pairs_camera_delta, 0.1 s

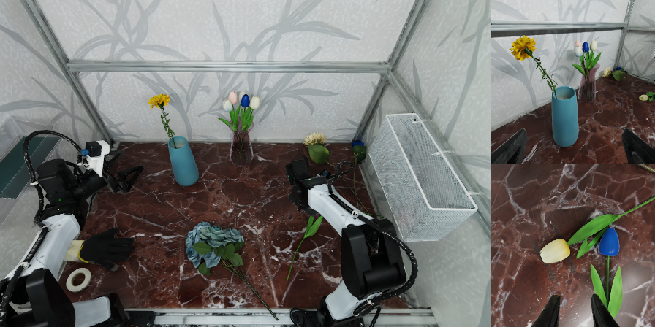R 220 139 907, 29 27 92, 74 55 -39, 28. L -344 -7 766, 65 -52 56, 76 49 -43, 95. Camera 885, 0 -64 -77

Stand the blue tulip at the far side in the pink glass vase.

R: position x=+18 y=+21 z=-10 rotation rx=-4.0 ry=-0.8 rz=+0.6 grip=+1 | L: position x=+0 y=+0 z=+0 rotation rx=+0.0 ry=-0.1 rz=+0.0 grip=+1
